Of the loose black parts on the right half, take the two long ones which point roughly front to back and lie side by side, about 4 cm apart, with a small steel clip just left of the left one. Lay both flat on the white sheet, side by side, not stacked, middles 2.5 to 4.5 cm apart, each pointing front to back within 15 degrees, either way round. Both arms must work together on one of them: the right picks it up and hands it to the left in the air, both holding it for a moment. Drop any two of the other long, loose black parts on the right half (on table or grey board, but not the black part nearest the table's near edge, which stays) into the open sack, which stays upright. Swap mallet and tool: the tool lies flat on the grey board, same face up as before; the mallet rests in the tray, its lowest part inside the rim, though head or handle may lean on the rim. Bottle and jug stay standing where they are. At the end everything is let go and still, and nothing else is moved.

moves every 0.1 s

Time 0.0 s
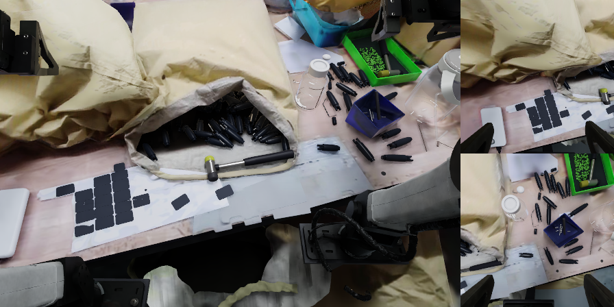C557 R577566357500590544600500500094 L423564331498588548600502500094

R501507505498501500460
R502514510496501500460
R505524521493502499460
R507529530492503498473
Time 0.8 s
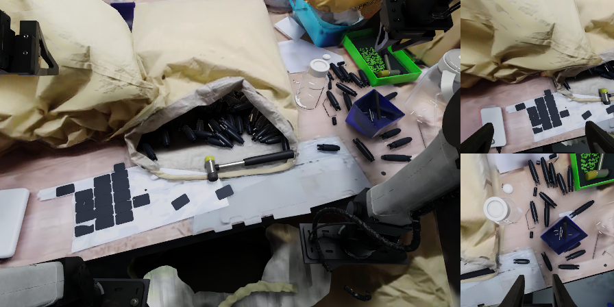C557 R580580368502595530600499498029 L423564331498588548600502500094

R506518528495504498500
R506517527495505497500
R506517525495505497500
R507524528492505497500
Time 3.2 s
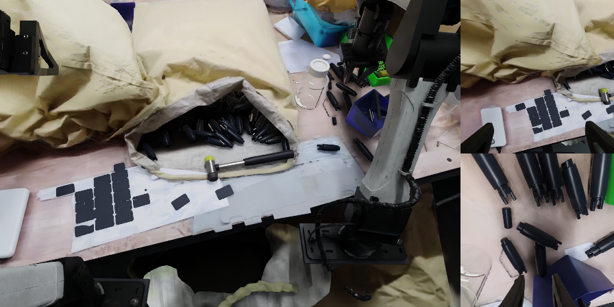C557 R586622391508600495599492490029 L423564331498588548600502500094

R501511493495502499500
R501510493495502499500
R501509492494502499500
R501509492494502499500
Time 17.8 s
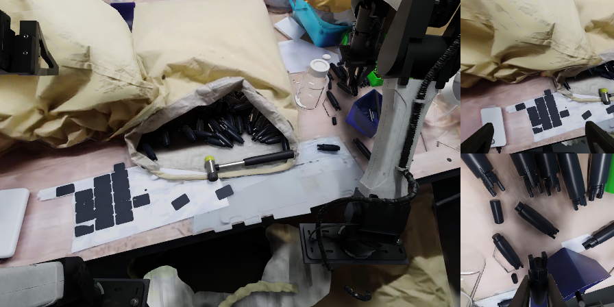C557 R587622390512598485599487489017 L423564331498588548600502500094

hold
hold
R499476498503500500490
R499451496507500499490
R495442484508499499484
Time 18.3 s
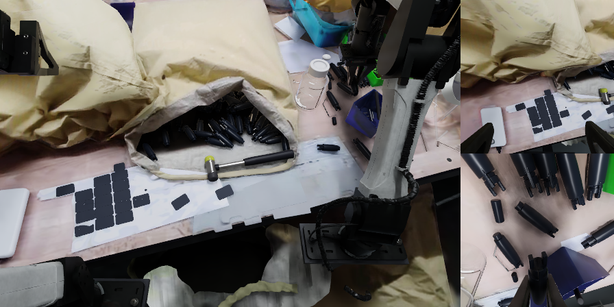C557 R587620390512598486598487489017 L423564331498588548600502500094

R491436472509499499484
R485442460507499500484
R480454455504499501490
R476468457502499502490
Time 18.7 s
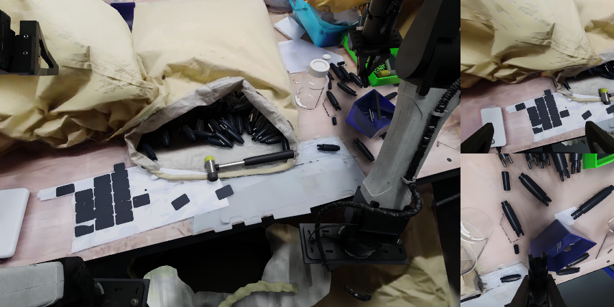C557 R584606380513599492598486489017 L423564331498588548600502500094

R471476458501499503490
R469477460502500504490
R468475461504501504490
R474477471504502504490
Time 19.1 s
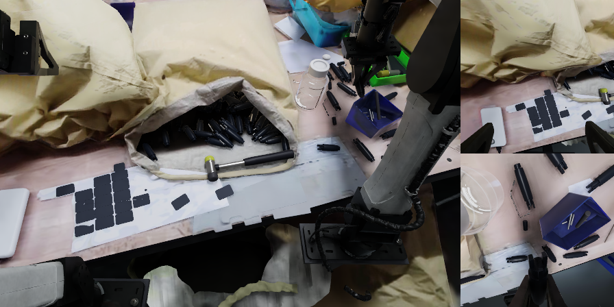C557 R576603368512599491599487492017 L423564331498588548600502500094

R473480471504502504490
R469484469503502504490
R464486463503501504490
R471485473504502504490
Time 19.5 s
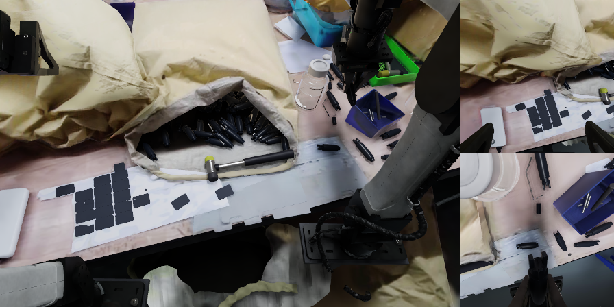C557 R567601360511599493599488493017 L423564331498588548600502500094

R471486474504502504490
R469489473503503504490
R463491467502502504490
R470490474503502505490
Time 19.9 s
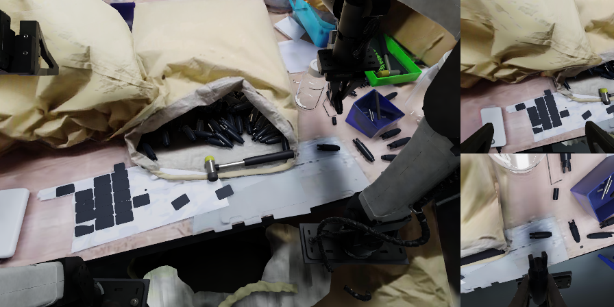C557 R558600353511599494599489495017 L423564331498588548600502500094

R470490475503504505490
R468492474502504505490
R461494470501503505490
R469493475501503505490
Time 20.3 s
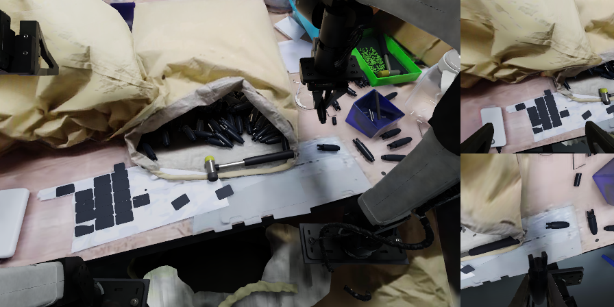C557 R548600347509599495599490496017 L423564331498588548600502500094

R469494478500504505490
R467495479499505505490
R460496476498504505490
R468496479497503504490
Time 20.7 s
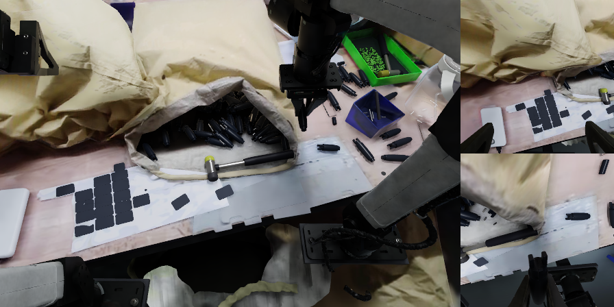C557 R537600342507600495600493497017 L423564331498588548600502500094

R469498481496504503490
R466500482495504502490
R459501481495504502490
R465497484496503503490
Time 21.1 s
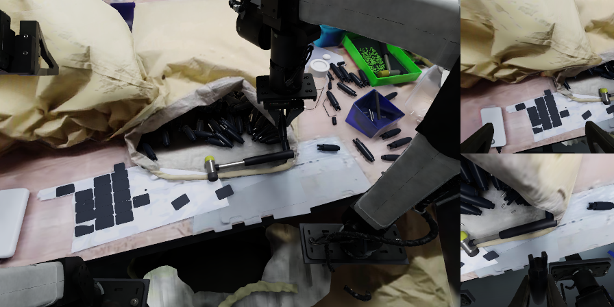C557 R527603338509599490600491498017 L423564331498588548600502500094

R466495485497504503490
R464496484497505502490
R458498481496504501490
R466497482496503502490
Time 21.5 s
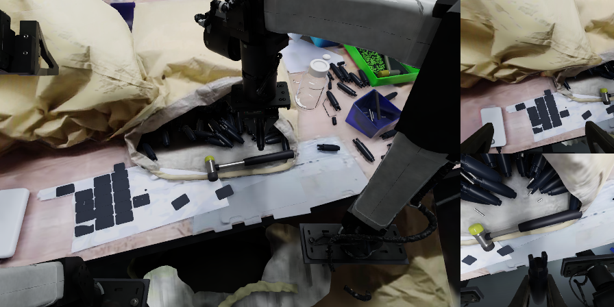C557 R515605334510599488600490499017 L423564331498588548600502500094

R468497483496504502490
R466496483497504502490
R459498482497504501490
R467498482497503501490
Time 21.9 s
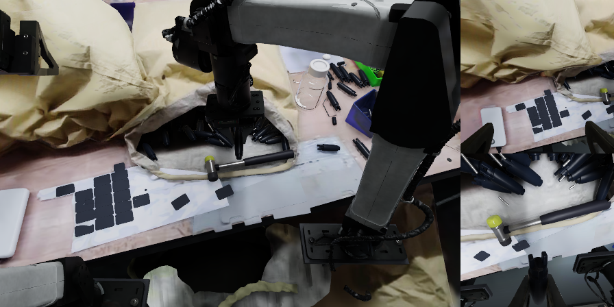C557 R504608330511598486599489500017 L423564331498588548600502500094

R469499482497503501490
R467498483498504502490
R459499482498503502490
R467498483497503502490
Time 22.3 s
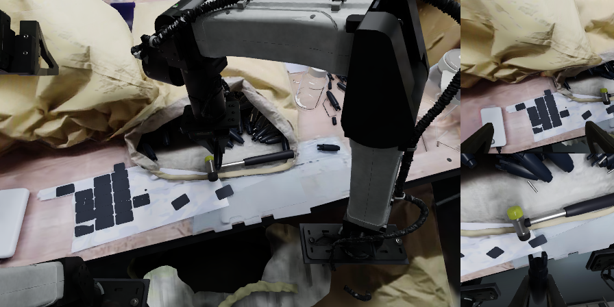C557 R494610325512598485599488500017 L423564331498588548600502500094

R468499482497503502490
R467500482497503502490
R460501481498503503490
R469500481497502502490
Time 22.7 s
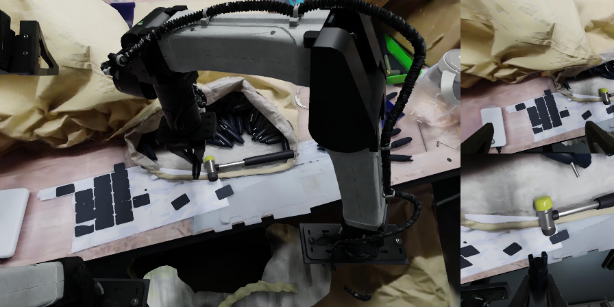C557 R483613321511598485599489500017 L423564331498588548600502500094

R470502480497502502490
R468503480498503502490
R462506478498502502490
R471504479497502501490
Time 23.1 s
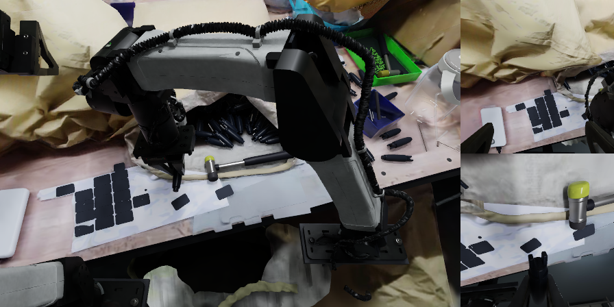C557 R473617316511598485599489501017 L423564331498588548600502500094

R475510480497502501490
R478514482497503502490
R478515484498503502490
R484518487498502502490
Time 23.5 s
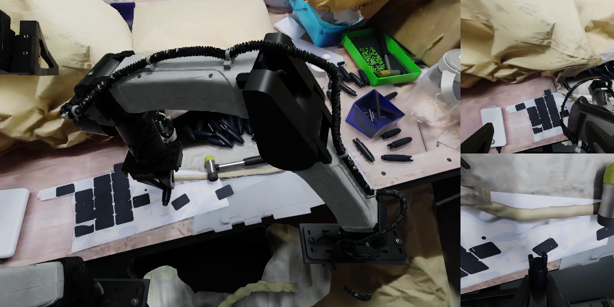C557 R468624312513598484599487501017 L423564331498588548600502500094

R490516491499501502490
R495514495499502501490
R499511496
R500511496
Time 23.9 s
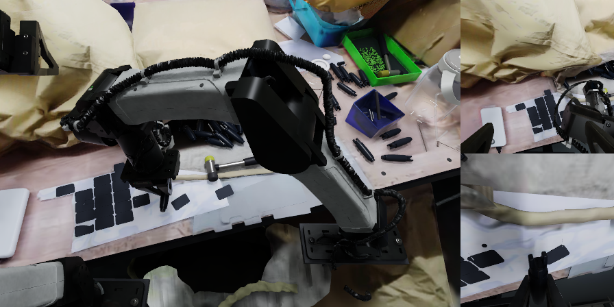C557 R467629312512598484599488500017 L423564331498588548600502500094

R502510496499501499490
R503510497
R502508497500501499490
R502509497
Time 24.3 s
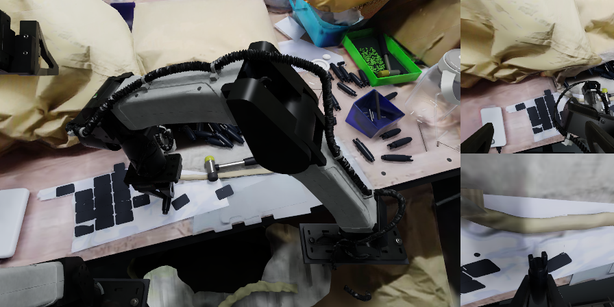C557 R467632312513598484599487500017 L423564331498588548600502500094

R503509497500501498490
R503508497
R502506497
R502503497
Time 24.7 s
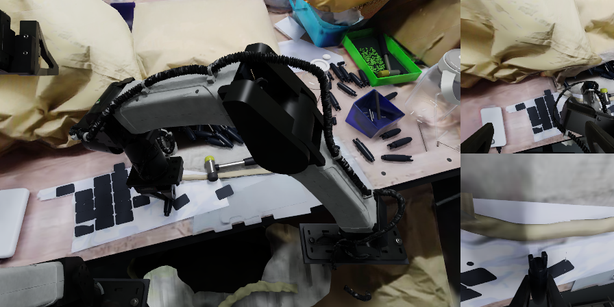C557 R468634311513598484599487500017 L423564331498588548600502500094

R502501498
R502500497
R503500497
R503500497
R503500497
R503500497
R503500497
R503500497
R503500497
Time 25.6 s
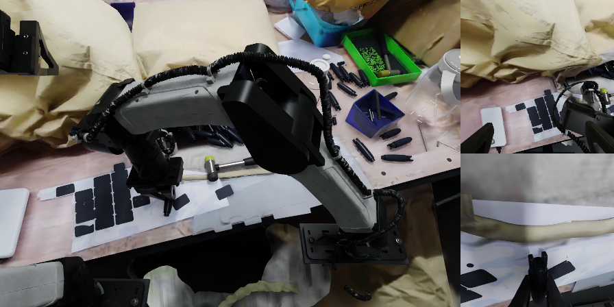C557 R468634311513598484599487499017 L423564331498588548600502500094

R502500498
R502499498
R502499499
R502499499
R502499499
R502499499
R502499499
R502499499
R502499499
R502499499
R502499499499500499533
R502499499499500499533
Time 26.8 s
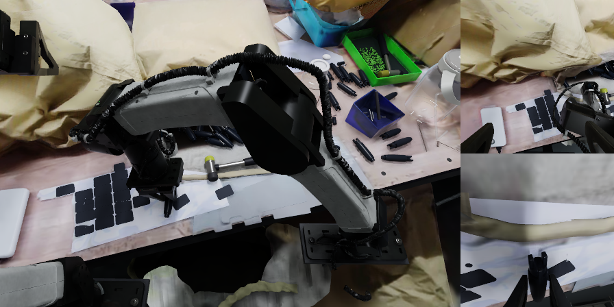C557 R468635311513598484599487499035 L423564331498588548600502500094

R502499499499500499525
R502499499
R502499499
R502499499
R499475502500499502500
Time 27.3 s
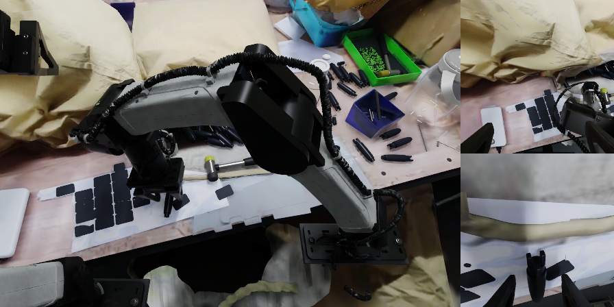C557 R468634311514598484599486499048 L423564331498588548600502500094

R496451505502499506500
R497435509502499508500
R500427511502498508500
R517433512502497508500
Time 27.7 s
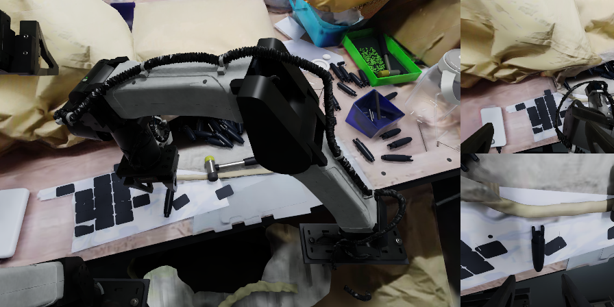C557 R466622312511598485599489500048 L423564331498588548600502500094

R531443516502497507500
R535457516502497506500
R537468518502497506500
R537476519503495506500
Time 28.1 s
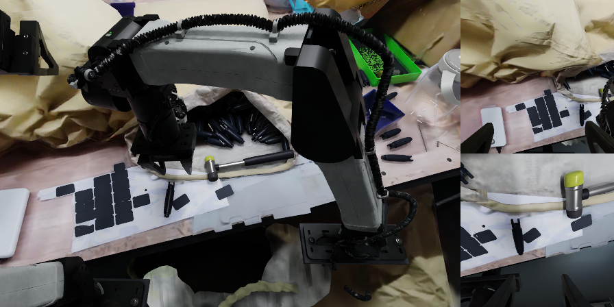C557 R477611315509598484600491499048 L423564331498588548600502500094

R540479521504495507500
R524480519505495508500
R522479520506495510500
R524480521506494509500
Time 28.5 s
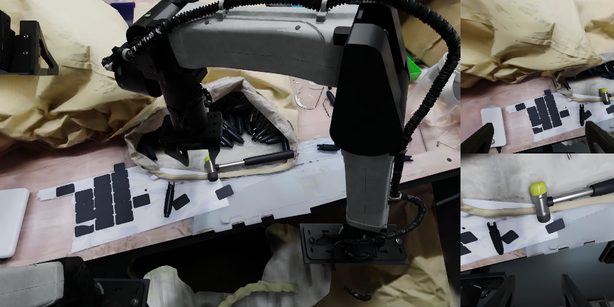C557 R488608319508598483600492501048 L423564331498588548600502500094

R534480523505495508500
R526479523506496508500
R527479522506495508500
R531480520505494506500
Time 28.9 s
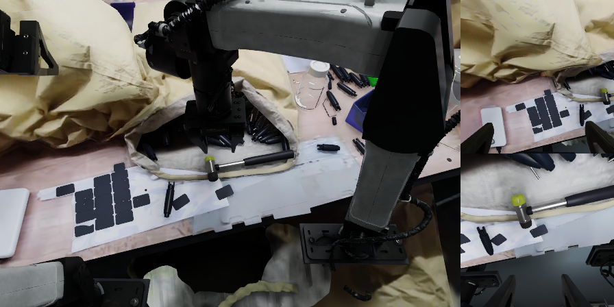C557 R497604324505599484600495502048 L423564331498588548600502500094

R539480521505494505500
R532481518505495505500
R533480518505494506500
R534479519505493507500
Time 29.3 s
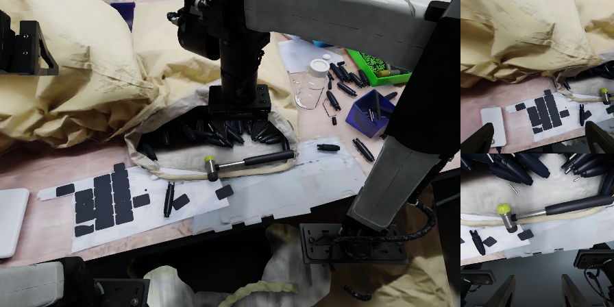C557 R507601329502599485600499502048 L423564331498588548600502500094

R540478522504494507500
R538475526507494510500
R534474527510493512500
R530474529512492513500
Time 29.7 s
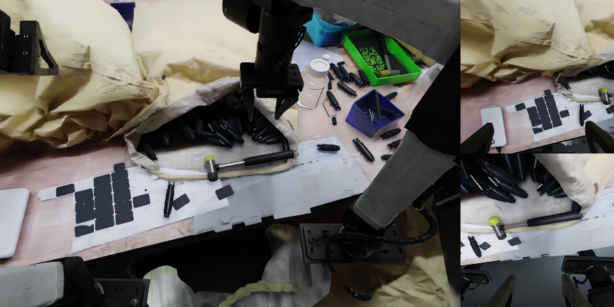C557 R519595338495599489600505502048 L423564331498588548600502500094

R520479520511492511500
R518480521512492510500
R518478524514492510500
R524474531516493511500
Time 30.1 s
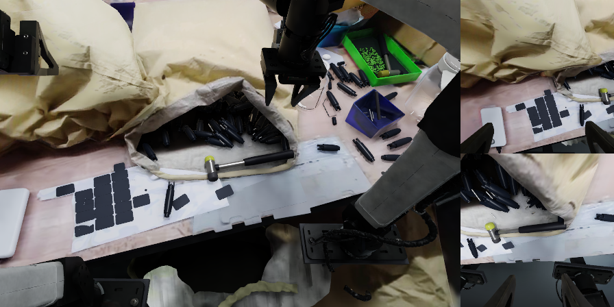C557 R528593344491599493599509505048 L423564331498588548600502500094

R519475529516494510500
R518475530516493509500
R519476532516492509500
R526476537517493508500
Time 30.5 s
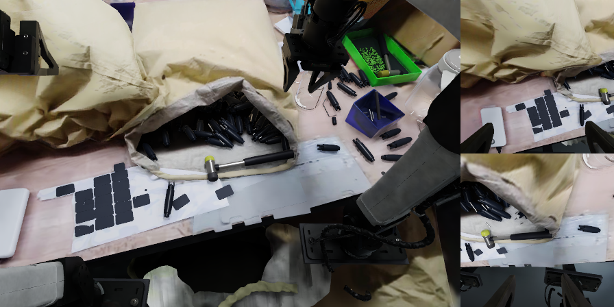C557 R537589351488599499599512506048 L423564331498588548600502500094

R521479532515494507500
R519482533515492506500
R520484535514492505500
R527486540513493505500
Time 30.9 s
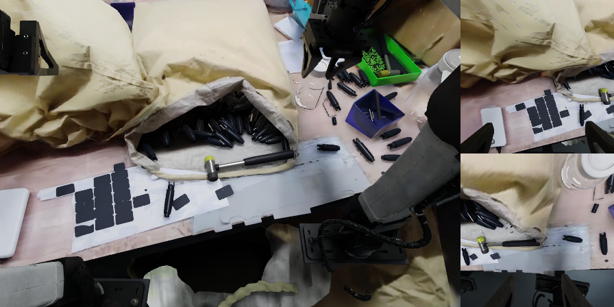C557 R546587358485599504599514509048 L423564331498588548600502500094

R521488535512493504500
R522488534513493504500
R523487535513492503500
R530485540514493503500
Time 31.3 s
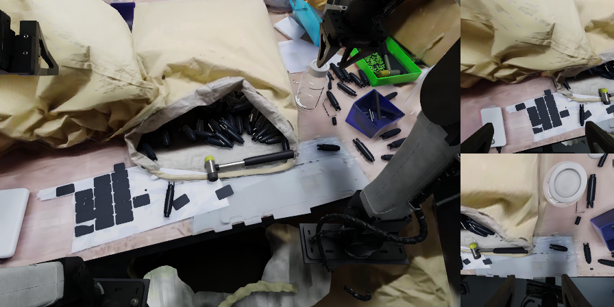C557 R555586365485599507598515511048 L423564331498588548600502500094

R524487535513494503500
R523491532512493502500
R524492533512493502500
R530493539513493502500
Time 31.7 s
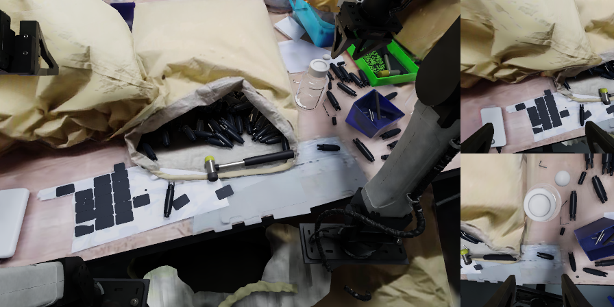C557 R564587373484598510598515513048 L423564331498588548600502500094

R525493534512494502500
R524497534511494502500
R523501536510493502500
R528504540510494502500
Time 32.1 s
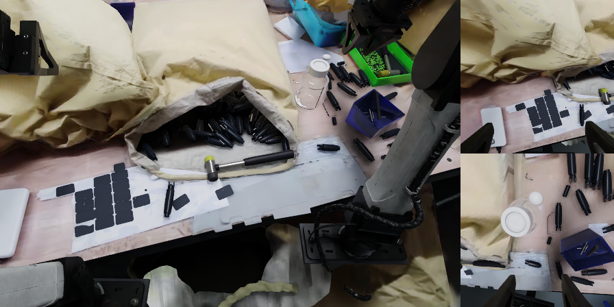C557 R573590380483598510598515515048 L423564331498588548600502500094

R524503533509495502500
R521509530508494503500
R518513530507494503500
R519519533506494504500
